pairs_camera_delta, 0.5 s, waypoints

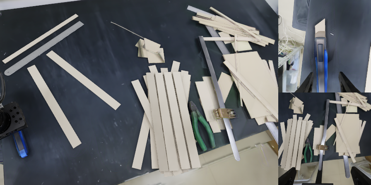R 333 -46 395, -20 -2 98, 97 -15 20, 95. L -341 94 535, -17 28 94, 86 -43 28, 46. Camera 599, 11 -44 -89

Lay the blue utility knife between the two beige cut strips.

R: position x=+0 y=+0 z=+0 | L: position x=-4 y=+6 z=+3 rotation rx=-0.9 ry=+0.1 rz=-0.1 grip=+1
